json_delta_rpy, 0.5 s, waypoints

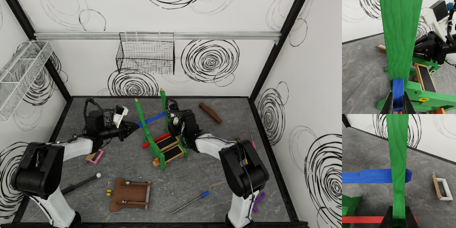R 458 -66 134, 75 45 -50, 52 -86 0, 14. L 413 100 160, 43 -86 -25, -81 -50 32, 13. Camera -125 -53 897, 64 -1 -77, -1 -100 1

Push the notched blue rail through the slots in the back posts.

{"right": {"position": {"x": -15.2, "y": -9.0, "z": 8.2}, "rotation": {"roll": -0.1, "pitch": 0.0, "yaw": 0.0}, "grip": 0.42}, "left": {"position": {"x": 0.1, "y": 2.2, "z": -3.2}, "rotation": {"roll": -0.1, "pitch": 0.1, "yaw": 0.1}, "grip": 0.31}}
